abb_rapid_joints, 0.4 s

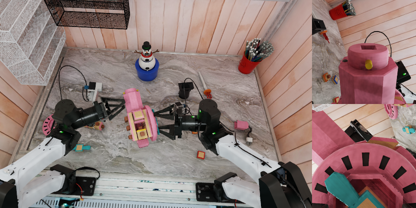R joints 27 69 28 29 -60 103, 206 -35 214, 4 99 -11, -41 -8 -91, 69. L joints -16 59 22 37 48 -70, 256 100 238, 44 -90 -1, -31 -16 94, 91. Camera -91 -30 853, 50 1 -86, 4 -100 2
T_ROB_R: MoveAbsJ [27.4,69.5,28.5,28.6,-60.1,103.1], vmax, fine, tool0;
T_ROB_R: g_MoveTo 68.9;
T_ROB_L: MoveAbsJ [-15.9,58.8,21.6,37.0,47.7,-69.6], vmax, fine, tool0;
T_ROB_L: g_MoveTo 90.9;

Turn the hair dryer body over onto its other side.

T_ROB_R: g_MoveTo 56.6;
T_ROB_L: MoveAbsJ [-15.8,58.9,22.6,36.7,47.9,-69.2], vmax, fine, tool0;
T_ROB_L: g_MoveTo 91.2;
